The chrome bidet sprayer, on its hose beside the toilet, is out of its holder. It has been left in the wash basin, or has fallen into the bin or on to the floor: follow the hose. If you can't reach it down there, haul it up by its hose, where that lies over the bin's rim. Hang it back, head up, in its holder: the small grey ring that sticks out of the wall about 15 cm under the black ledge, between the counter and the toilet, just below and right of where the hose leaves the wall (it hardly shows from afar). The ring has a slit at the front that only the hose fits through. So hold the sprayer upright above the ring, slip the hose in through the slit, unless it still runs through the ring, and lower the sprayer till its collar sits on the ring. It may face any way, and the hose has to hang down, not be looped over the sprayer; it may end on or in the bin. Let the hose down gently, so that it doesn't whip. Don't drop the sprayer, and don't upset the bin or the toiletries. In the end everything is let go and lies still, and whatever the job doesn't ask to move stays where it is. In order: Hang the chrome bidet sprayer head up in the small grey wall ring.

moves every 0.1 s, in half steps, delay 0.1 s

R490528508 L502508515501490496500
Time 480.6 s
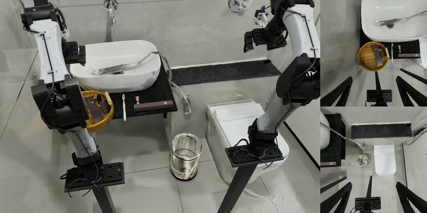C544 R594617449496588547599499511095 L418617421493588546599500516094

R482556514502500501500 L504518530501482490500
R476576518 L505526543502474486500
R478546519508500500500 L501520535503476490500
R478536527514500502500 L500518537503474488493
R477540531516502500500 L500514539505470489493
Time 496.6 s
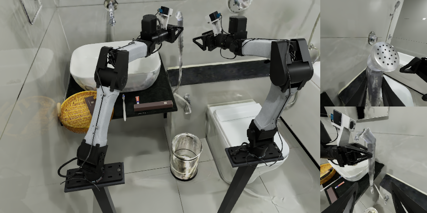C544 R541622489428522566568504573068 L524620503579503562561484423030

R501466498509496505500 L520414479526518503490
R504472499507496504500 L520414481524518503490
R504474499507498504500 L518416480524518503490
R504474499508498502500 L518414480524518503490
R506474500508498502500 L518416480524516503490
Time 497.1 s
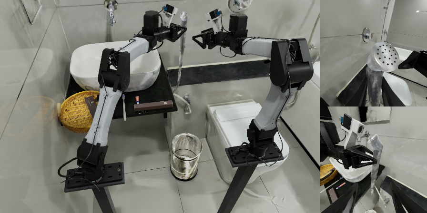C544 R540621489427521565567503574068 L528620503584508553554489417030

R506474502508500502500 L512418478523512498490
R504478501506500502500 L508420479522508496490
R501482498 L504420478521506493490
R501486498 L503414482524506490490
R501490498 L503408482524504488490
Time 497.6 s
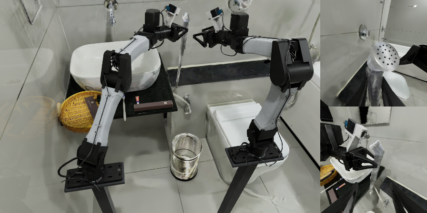C544 R540619489426519565566503575068 L530621503586513549550490414030

R501492498 L503404482526504489490
R501492498 L502408484524504488490
R501492498 L502414486524502490490
R501494498 L501430488519502491490
R501494498 L499450489514500494490
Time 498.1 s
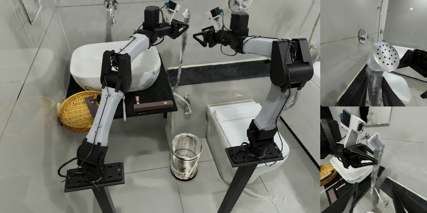C544 R540618489426519565566502575068 L530615502587508548549494413030

L496464491507500496490
L496472493
L496480493
L497488495
hold
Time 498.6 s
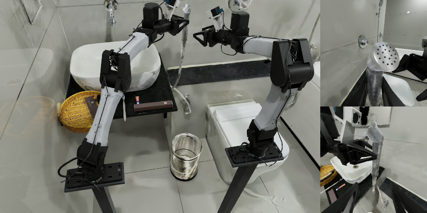C544 R540617489426518565566502575068 L530609501588503548548498412030

L499512502
L501518504
L501518504
L501516504
L501516504
L501516502
L501516504
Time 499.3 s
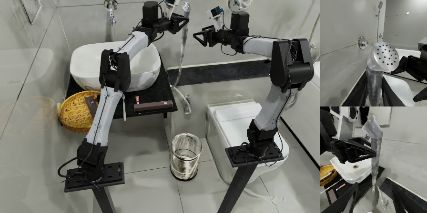C544 R540617489426518565566502575068 L530608501588502548548498412030

L501514504
L501508502
L501508502
L501508502
R481504524499490502489 L499508504
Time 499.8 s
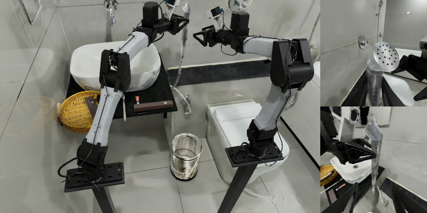C544 R540617489426518565566502575068 L530609501588503548548498412030

R465508544498480506489 L501506502
R453514556496474505494 L501506502
R452534547491478504500 L501506502
R456536531491482504500 L499504504
R463526523493486502500 L499504504
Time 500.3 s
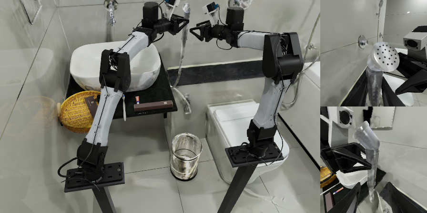C544 R536616498421515560560502580058 L530609501588503548548497412030

R465522513493488502500 L501504502
R464524509493490502500
R467528507494492500500 L501504502
R468530510494494500500
R470530512492494500500
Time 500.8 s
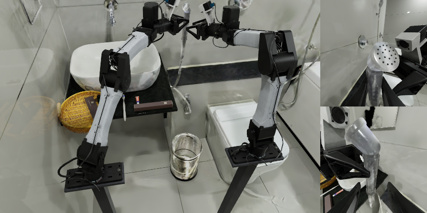C544 R531616501419514557557502582058 L530609501588503548548497412030

R472530513492496500500
R472530513492498500500
R476532510492498500500
R479532507492498500460
R484528506494498500460
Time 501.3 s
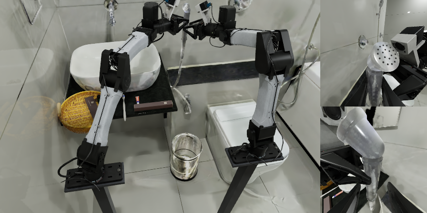C544 R528617502418514556556503583049 L530609501587503549549497413030

R488526507494498500461
R492526508494500498475
R492526508494500498475
R492524508494500498475
R493520504 L501496498
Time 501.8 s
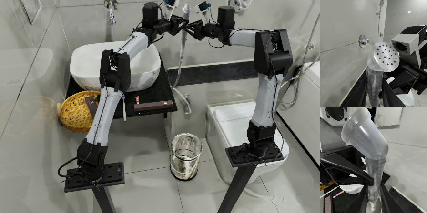C544 R527618502417515554555504583026 L529610502587504549549497413030

R495516503 L502492494
R498514501 L504490493
R498512501 L504488493
R498512501 L504488493
R499512502 L504488493
R499512502 L504488493
R500510500 L504490493
R500510500 L504490493502500499514
R500510500 L504490495502500499508
R500510500 L495488488502500499534
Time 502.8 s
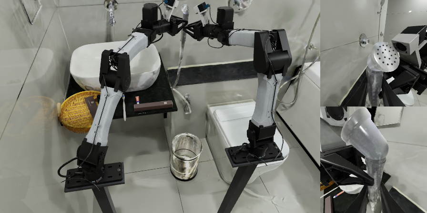C544 R526620503417516554555505583026 L529610502587503550550497413035

R505492497 L484498483498502501525
R508468494509498505490 L461504468495504503518
R507448491516496509490 L434514469491502504500
R506448493516498509490 L419518463491502504500
R505448495514498508490 L413518461491502504500
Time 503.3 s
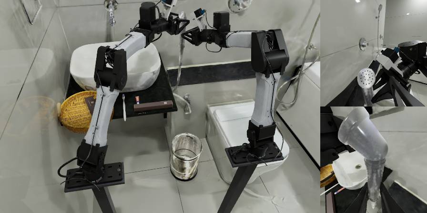C544 R525627503418522553556509582026 L526606496587500549549500413067

R527430501515508506490 L410528465483492508500
R551418510513518504490 L411542469472482511500
R556420514510522503490 L423550479467480514500
R563428520506526500490 L420558480463476515500
R563438521501528498490 L412572482458470517500
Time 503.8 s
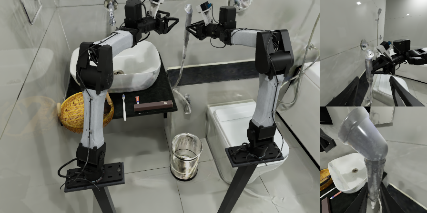C544 R532617505422517561562505578026 L513599485586500551551500414067

R558446522499526498490 L407590485453468520500
R564444524499528498490 L401590481450466522500
R568440525501528498490 L401590477450466522500
R566440523501526498490 L403594475451466520500
R569440521501526498490 L402596473449466521500
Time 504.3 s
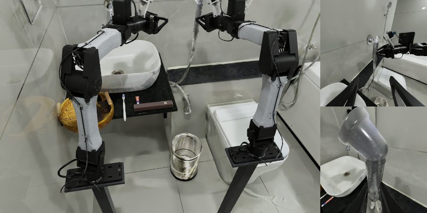C544 R543609509433518572574504567026 L500597477577511562563494423067

R571440522500526500490 L398598470447466521500
R567444521500524500490 L401600468447466521500
R569444521501524498490 L400602464447466521500
R571446522501524498490 L399604460445466520500
R566452523501522498490 L401604460445468520500
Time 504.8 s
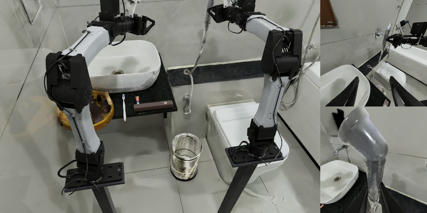C544 R557600514445518582584504555026 L486597469565524572576488436067

R570458526499524498490 L398604455445468520500
R569466529496524499490 L397604451443468519500
R564474530496522499490 L404602451445468518500
R568484538494524498490 L403596446445468518500
R569494542492524500490 L402590442445468518500
